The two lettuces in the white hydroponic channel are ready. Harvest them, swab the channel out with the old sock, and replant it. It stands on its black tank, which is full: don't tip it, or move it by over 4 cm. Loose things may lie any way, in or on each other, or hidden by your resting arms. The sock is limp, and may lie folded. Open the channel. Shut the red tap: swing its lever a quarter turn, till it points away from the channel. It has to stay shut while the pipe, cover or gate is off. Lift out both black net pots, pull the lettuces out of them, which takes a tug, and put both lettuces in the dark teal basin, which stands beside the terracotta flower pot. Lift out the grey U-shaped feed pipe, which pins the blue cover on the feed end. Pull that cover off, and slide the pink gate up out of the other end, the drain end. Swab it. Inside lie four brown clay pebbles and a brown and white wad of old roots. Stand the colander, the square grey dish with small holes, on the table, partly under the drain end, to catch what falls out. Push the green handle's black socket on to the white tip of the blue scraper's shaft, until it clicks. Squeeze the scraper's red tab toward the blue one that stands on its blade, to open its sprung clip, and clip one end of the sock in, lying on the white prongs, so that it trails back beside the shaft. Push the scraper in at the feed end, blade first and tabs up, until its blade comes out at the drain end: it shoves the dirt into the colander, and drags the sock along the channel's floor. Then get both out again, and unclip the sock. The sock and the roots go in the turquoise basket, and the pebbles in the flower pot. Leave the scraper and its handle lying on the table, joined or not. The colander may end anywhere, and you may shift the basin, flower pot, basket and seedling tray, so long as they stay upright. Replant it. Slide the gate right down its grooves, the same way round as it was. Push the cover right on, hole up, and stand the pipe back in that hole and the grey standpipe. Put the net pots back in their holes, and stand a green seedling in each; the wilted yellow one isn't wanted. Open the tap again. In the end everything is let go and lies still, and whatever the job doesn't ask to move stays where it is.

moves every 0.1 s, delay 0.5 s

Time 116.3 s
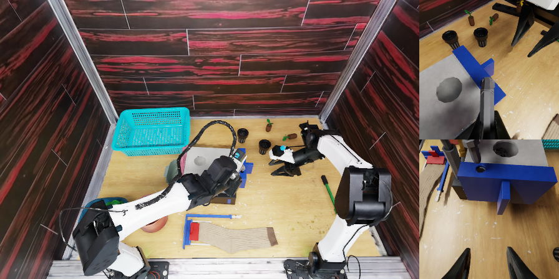C551 R551686364426567499500501600040 L516673352553561559573503432012

L505504480502541504490
L505506479502543506490
L506507480502543507490
L505508480502543508490
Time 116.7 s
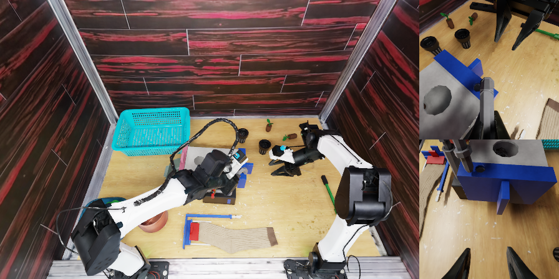C551 R551686364426567499500501600040 L517674351566562542554500416012

L505508481502541510490
L503508483502538510490
L503508488502530511490
L503505492502524511490
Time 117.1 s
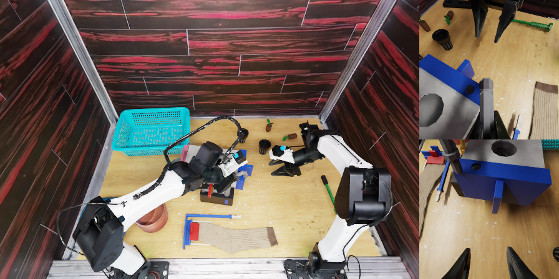C551 R551686364426567499500501600040 L516675348572566522531498405012

L505501496502517509490
L507500500503512508490
L507500503504507504490
L507501505505504501490
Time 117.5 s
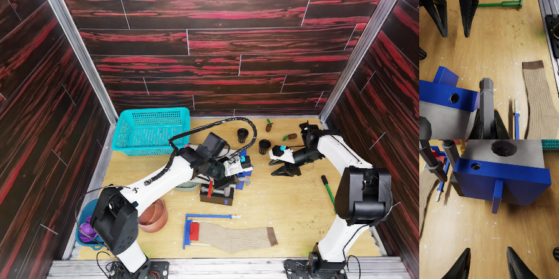C551 R551686364426567499500501600040 L518677346568573501501501400012

L507503506504503500490
L507505506504503500490
L506506506503503500490
L506507505503502500490
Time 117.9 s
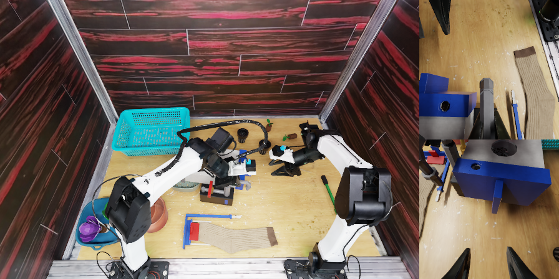C551 R551686364426567499500501600040 L518678344560579491486499401012

L506507505503502499490
L506507506503502499490
L506505506502502499490
L506503506502502499490
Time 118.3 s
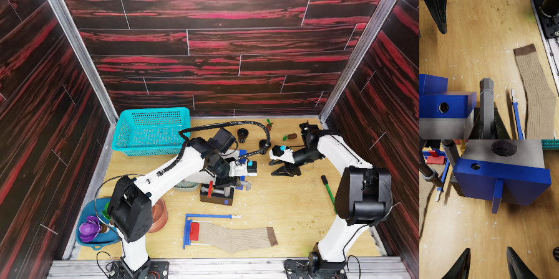C551 R551686364426567499500501600040 L519678344559580492485500401012

L506503506502502499490
L506503506502502499490
L506503505502502499490
L506503505502502499490
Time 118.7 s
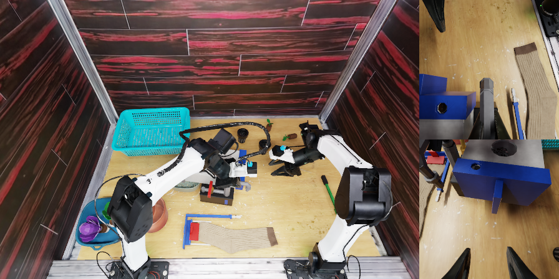C551 R551686364426567499500501600040 L519679344558581492485501401012

R488502506499507490500 L503502503501501500490
R475505512497514479500 L500502500499499500490
R459497512499515478500 L500501501499499500523
R452484512503515482500 L500502501499499500523
R471482514505514490500 L500502500499499500519
R489483517506512495500 L499502498
R500485517506509499500 L498503497
R500486514507505500500 L497503497
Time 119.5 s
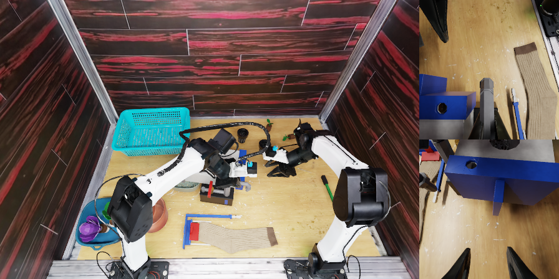C551 R543689363436577497503506600040 L519679344558581492485501401015

R499485512507503501500 L498503497
R499485511507502501500 L498502497
R499486510507501501500 L486493495496498504500
R499489507505500501500 L474484495493496507500
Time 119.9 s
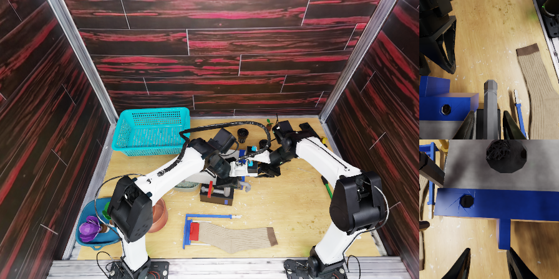C551 R536688363444583501512507599040 L519679345559580493485503401034

R499495503 L463467505493484510500
L456449520496473510500
L450445533499459510500
L445447538501450510500
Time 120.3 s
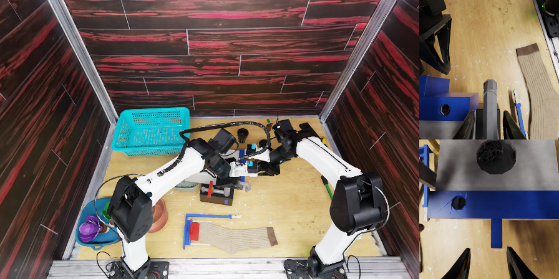C551 R536686365444583506515503599040 L519680344558581492485501401034

L438459541502443508500
L435469543503440506500
L430483543504438503500
L427492542506437501500
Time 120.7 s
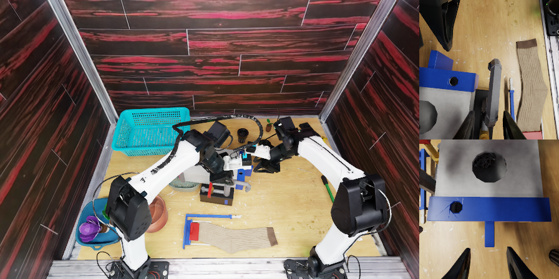C551 R535684366443582508515501599040 L509671349552586498506495400034

L428504537507437498500
L432508536510438496500
L444511527510448497500
L455511521510459498500
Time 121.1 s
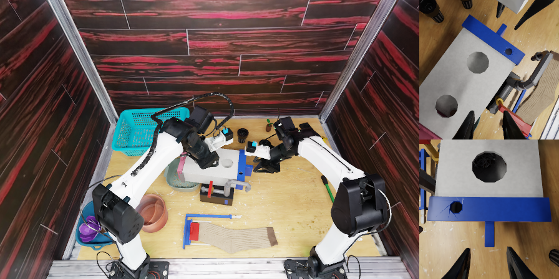C551 R535684366443582508515501599040 L490662362538589524558498418034

L473501516509474498500
L484492513509484498500
L492483512510491498500
L494483509509495499500
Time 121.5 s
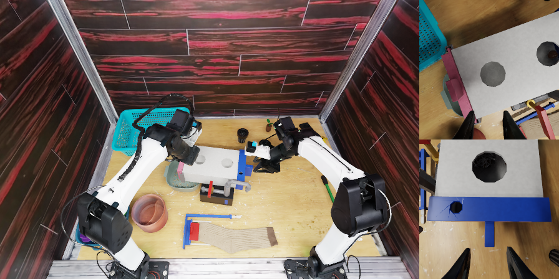C551 R535684366443582508515501599040 L471670368519591538591499458034

L494485506507496499500
L495485505506497500500
L495488504505498500500
L497492503504499500500
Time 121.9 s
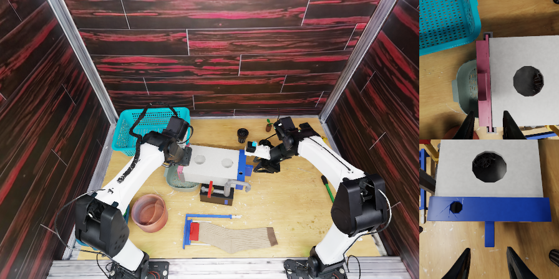C551 R535684366443582508515501599040 L464675371508590544598500483034

L498495503
L500498501
hold
hold
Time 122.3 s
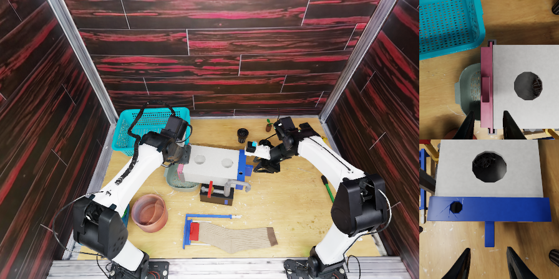C551 R535684366443582508515500599040 L463673372507588547599500485034

hold
hold
hold
hold
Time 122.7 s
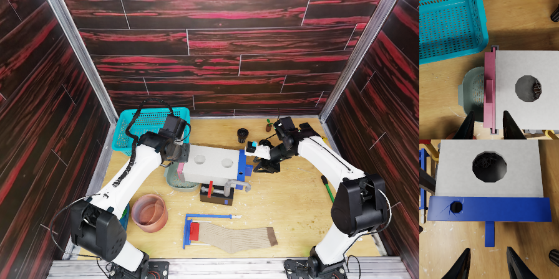C551 R536684366444582508515501599040 L462671372507586550599500486034

hold
R494509504501501500500 L502509508501500500500
R488517509503502501500 L504517516502501499500
R485523509502503501500 L503525519
R483523508502503501500 L502530520500500500500
R486517507502502500500 L502529515498500500500
R489512505502502500500 L502524511497501500500
R494506506 L501516507
R497503505 L501510505
R498501505 L502509503
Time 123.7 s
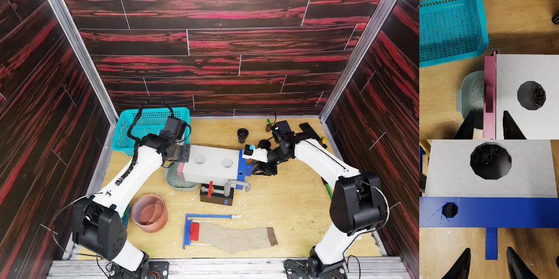C551 R533691366443582507515502599040 L462676376507585551599500487034

R499501504 L503509502
R499501504 L502509502
R499501503 L502509501
R499500502500500499460 L502508501498501500466
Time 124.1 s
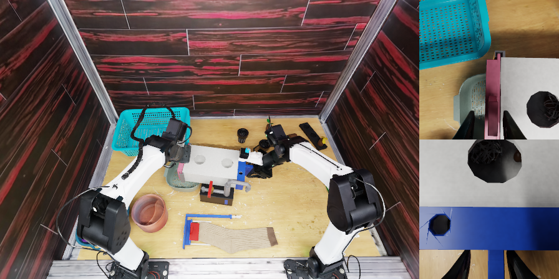C551 R530694366443582507515502599040 L462680378506586551599500487034

R499500501500500499460 L501504501499501500466
R500500500500500499481 L500502500500500501486
R499499500500500500489 L496502501500499502491
R500499500500500500489 L496502501500499502491
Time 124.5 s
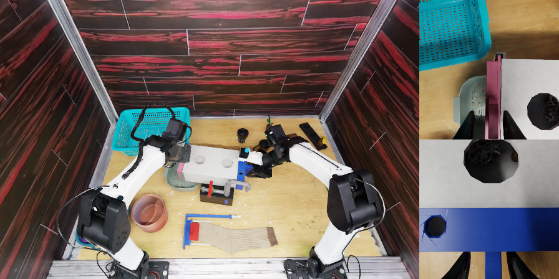C551 R530694367443582508516501599040 L462680378506586551599500487034

R500499500500500500489 L496502500500499502491
L496502501
L496502501
L496502500
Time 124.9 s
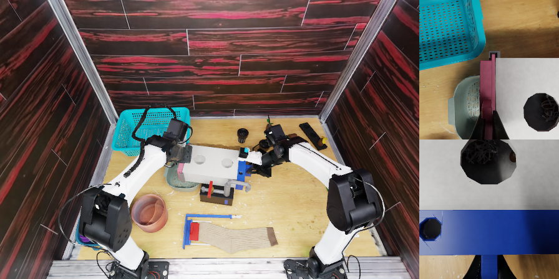C551 R530694367443582509516500599012 L464682378509586549599498485010

L496502500
L496502500
L496502501
L497502500
L497501500
L497502500
L497501500
L497501500
L497502500
L497502500
L497501500
L497501500
L497501500
L497501500
R505500498500499500490 L496498499499499502491
R510500496 L495495497498499503491
R519500494500498500490 L495490496498499503491
R526500491500497500490 L495484496497499503491
R535500491499499499490 L495477495497499503491
R540499491499501498490 L494469493498499503491
R531499492499501497490 L494460492
R522498493499501497490 L494449492
R526494500497507498490 L494438493
R538492507494514498490 L495431494504499500491
R561493524494529497490 L496438497505500499491
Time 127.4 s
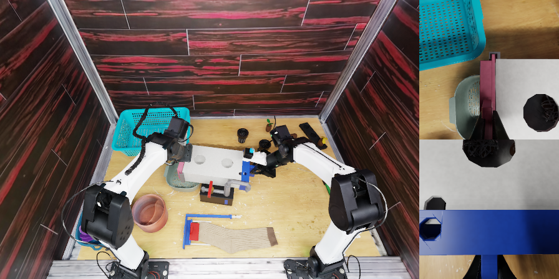C551 R536694367441580508514501599012 L464681379508588546599499485010

R576493539495540496490 L498447501506500499491
R580495551500548496490 L498463501505500499491
R579497558505553495490 L499473499504500499491
R575499559511555497490 L487480489501491496491
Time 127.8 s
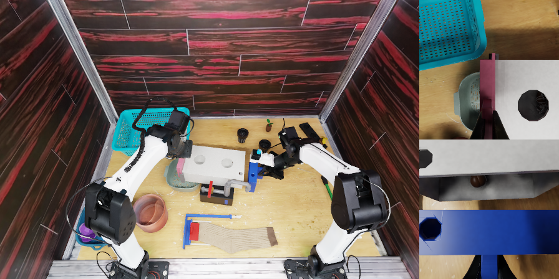C551 R545697366446584508522506597012 L464671378507589545599500485010

R573501559514557499490 L475481483501482494491
R562507546513548501490 L455481478502472493491
R552511535510539501490 L442480472503465493491
R533503525509524501490 L436482471506461493491
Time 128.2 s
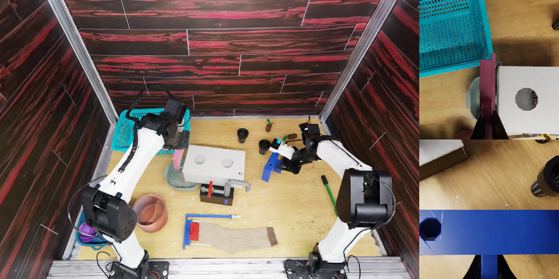C551 R570699378458587525563508577012 L460663379501588547599505488010

R520495518508514500490 L436487474509459493491
R512496516509507499490 L439499478511459493491
R509502516510504499490 L442508484512460494491
R508508513508502499490 L446515492515462495491
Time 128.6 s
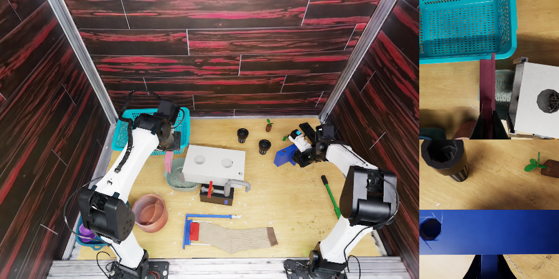C551 R586703388476586545590503543012 L449665376491590543600507505010

R507509511506501499490 L449519497518464496491
R507505509505501499490 L454524500519468497491
R506505506504501499490 L457526502519470498491
R505504504 L466524502516476498491
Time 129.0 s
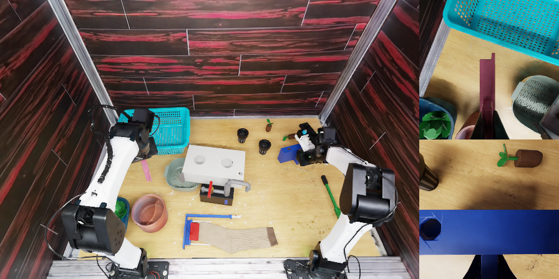C551 R591707392483584551596502528012 L421670366471590533586510550010

R505503503 L474522501512481498491
R505502502 L487509506511489498491
R505502501 L498498511510494498491
R505502500 L504498517512498498491
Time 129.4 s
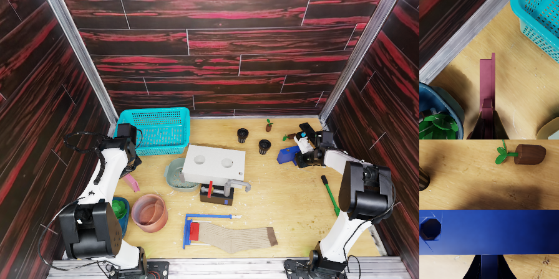C551 R592710393484583553596501528012 L405684360460589523565510575010

R505502500 L505505521513499498491
R505502500 L506512514510499497491
R505502500 L507512510507499497491
R504502499 L508504510507499496491
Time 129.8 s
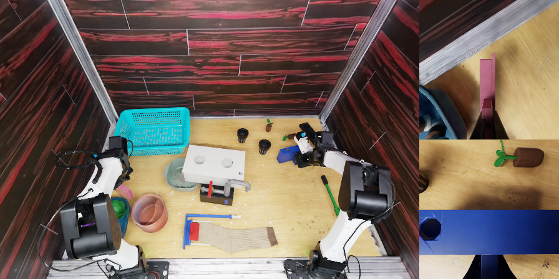C551 R592711394484583554596501528012 L395695356455587517550509586010

R503502499 L508503510507499496491
R501502499 L508503510506499496491
R501502498 L508503510506499496491
R500502499 L509503510506499496491
